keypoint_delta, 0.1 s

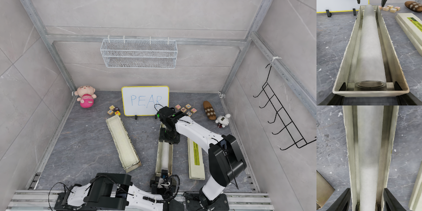R 66 764 390, -9 99 12, 99 10 -9, 50. L 47 842 234, 9 41 91, 100 0 -10, 80. Camera 869, 2 77 64, 100 -2 0

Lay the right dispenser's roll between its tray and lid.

R492501506503500503494500504 L500500500491500501509500499
